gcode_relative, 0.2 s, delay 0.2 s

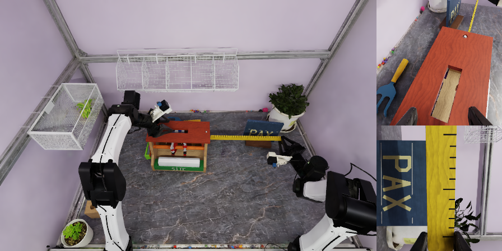R 436 -349 155, 96 28 0, 0 0 100, 27. L 467 159 232, 25 -78 -57, -95 -30 -1, 52. Camera -60 60 872, 64 1 -77, 0 -100 -2

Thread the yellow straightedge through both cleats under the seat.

T1 G91 G1 X0.0 Y0.9 Z0.2 A0.0 B0.0 C0.0 S11.7
T2 G91 G1 X0.0 Y0.0 Z0.0 A0.0 B0.0 C0.0 S52.4
